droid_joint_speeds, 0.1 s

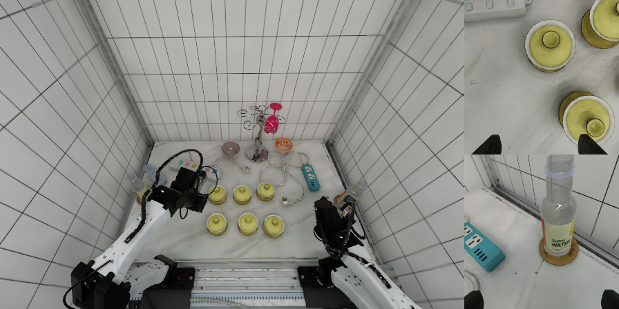R joints 15 39 19 -19 52 38, 230 -380 156, 66 -64 -39, -72 -69 -7, 91. L joints -24 65 58 -54 0 1, 254 193 188, 42 -18 -89, -41 -91 -1, 61. Camera -98 47 896, 64 1 -77, -1 -100 -1

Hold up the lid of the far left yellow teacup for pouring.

[0.00, 0.00, 0.00, 0.00, 0.00, 0.00, 0.00, 0.01, -0.01, 0.00, 0.01, 0.01, 0.01, 0.32]
